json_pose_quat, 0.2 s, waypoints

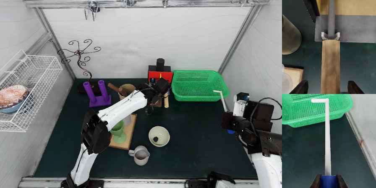R 243 -362 260, 72 -18 -67, -24 -97 0, 22. L 404 -34 165, 57 -3 -82, -6 -100 0, 56. Camera -78 14 792, 65 1 -76, 1 -100 -1
{"right": {"position": [0.243, -0.362, 0.260], "rotation": [0.051, 0.907, -0.111, 0.403], "gripper": 0.022}, "left": {"position": [0.404, -0.034, 0.165], "rotation": [0.007, 0.954, -0.030, 0.298], "gripper": 0.056}}

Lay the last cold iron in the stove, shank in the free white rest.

{"right": {"rotation": [0.052, 0.907, -0.111, 0.404], "gripper": 0.000}, "left": {"position": [0.405, -0.036, 0.166], "rotation": [0.010, 0.954, -0.028, 0.298]}}
